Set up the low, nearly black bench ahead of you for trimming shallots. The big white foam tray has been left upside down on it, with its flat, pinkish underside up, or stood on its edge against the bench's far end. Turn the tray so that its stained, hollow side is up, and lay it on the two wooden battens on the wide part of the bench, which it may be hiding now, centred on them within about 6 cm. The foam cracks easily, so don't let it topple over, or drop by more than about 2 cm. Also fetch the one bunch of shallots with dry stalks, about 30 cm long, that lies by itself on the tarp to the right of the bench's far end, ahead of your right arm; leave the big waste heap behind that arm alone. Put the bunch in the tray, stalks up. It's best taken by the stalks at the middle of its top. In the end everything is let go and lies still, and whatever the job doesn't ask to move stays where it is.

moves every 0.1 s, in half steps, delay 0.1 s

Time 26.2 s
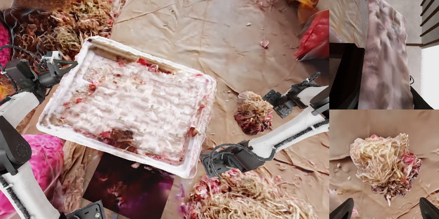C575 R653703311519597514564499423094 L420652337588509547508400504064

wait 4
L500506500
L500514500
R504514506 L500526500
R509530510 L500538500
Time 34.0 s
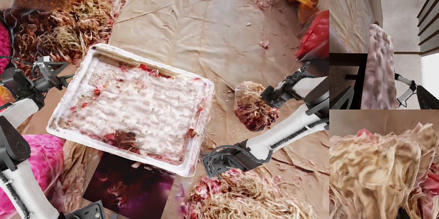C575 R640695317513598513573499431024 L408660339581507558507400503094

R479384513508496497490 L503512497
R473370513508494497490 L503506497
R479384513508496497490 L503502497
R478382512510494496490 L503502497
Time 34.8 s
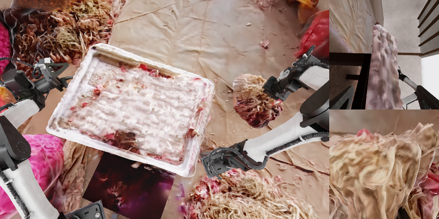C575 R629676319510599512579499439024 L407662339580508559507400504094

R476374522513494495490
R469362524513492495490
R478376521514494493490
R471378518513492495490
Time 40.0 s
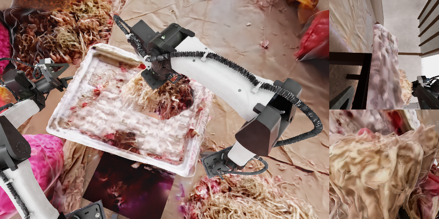C575 R497636312491599512575498567024 L408662339581508559507400504094

R440472477509488515490
R429476473509486515490
R441472480509488515490
R444484479507490514490
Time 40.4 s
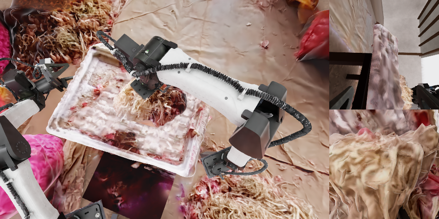C575 R490639306490599511569498572024 L408662339581508559507400504094

R447494482509490515490
R450498484508492516490
R463508491507496514490
R476516495504498510490
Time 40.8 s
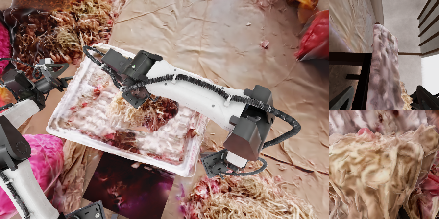C575 R482643301488599512563499577024 L408662339581508559507400504094

R486512507504502510490
R490516509504502510490
R492510508503502508490
R495502507504502506490
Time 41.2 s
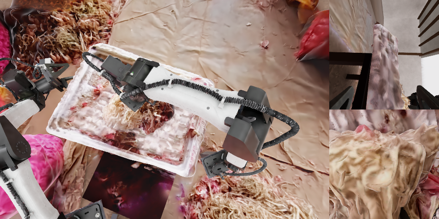C575 R480646300485598512563500578024 L408662339581508559507400504094

R497496507502502505490
R498496506502502505490
R498496506502502505533
R498496506502502505533
R498496506502502505525
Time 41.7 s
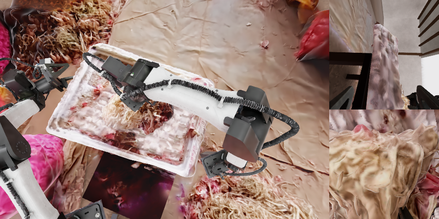C575 R481646301486598515563497577042 L408662339581508559507400504094

R490500492497500507500
R490500492497500507500
R490498492497500507500
R496474490498498510500
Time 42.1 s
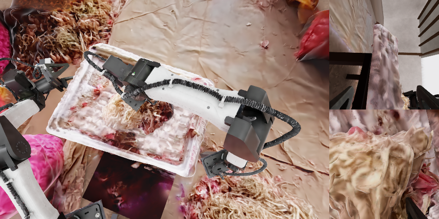C575 R481646302486598516564496577055 L408662339581508559507400504094

R499450487499498513500
R504426484502498516500
R509412482504500517500
R517404485504500517500
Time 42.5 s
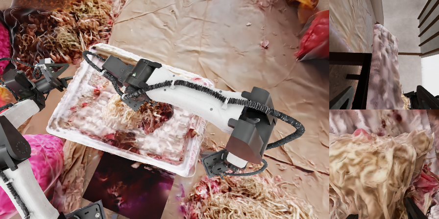C575 R480644301483597517563498578055 L408662339581508559507400504094

R520414489504502512500
R524426488501502507500
R525438487498500504500
R525436487500500504500
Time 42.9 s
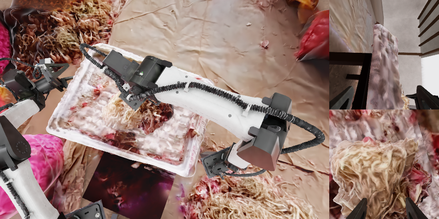C575 R480636301477595520563499578055 L408662339581508559507400504094

R524430488501500507500
R522426489501500507500
R522430489501500507500
R521434491501500507500
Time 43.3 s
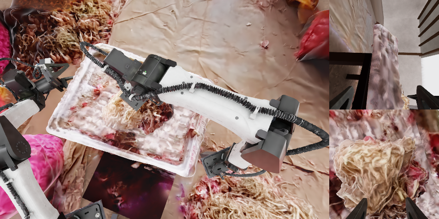C575 R481633300476595520563499578055 L408662339581508559507400504094

R522436489
R522440489
R519446491
R519450491
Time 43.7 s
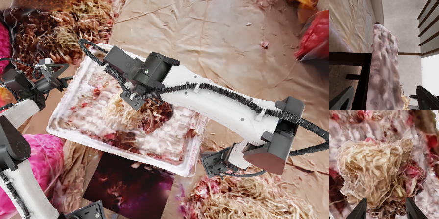C575 R482631300475595521563500578055 L408662339581508559507400504094

R519450491
R518450492
R518450492
R516456493
R513474495
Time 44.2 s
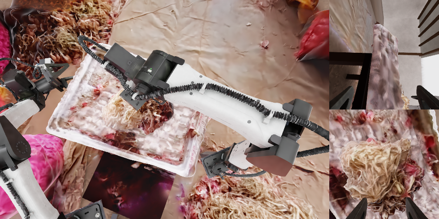C575 R482627299473594521563500578055 L408662339581508559507400504094

R510496498
R505510498
R502510501
R499510502
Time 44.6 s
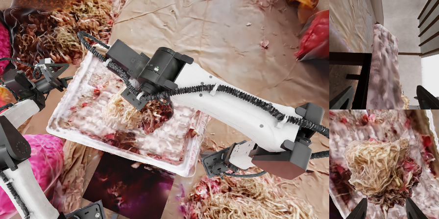C575 R484624298473594521563501578055 L408662339581508559507400504094

R498508504
R498508504
R498508504
R498508504
R498508504
R498508504
R499508502
R498508504
R499508502
R499508502
R497504501
R497504501
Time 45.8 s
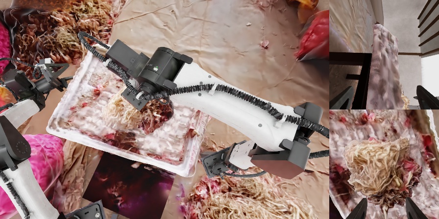C575 R484624298473594520563501578055 L408662339581508559507400504094

hold
hold
hold
hold
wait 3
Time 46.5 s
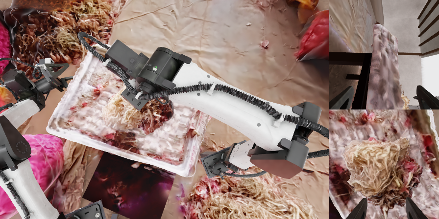C575 R484625298473594520563501578055 L408662339581508559507400504094

hold
hold
hold
hold
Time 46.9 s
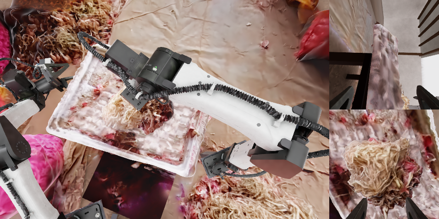C575 R484624298473594520563501578055 L408662339581508559507400504094

hold
hold
hold
hold
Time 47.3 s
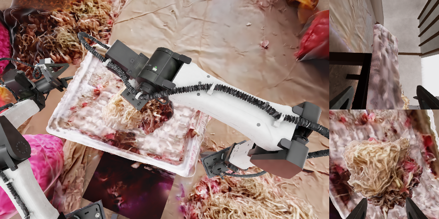C575 R484625298473594520563501578055 L408662339581508559507400504094

done
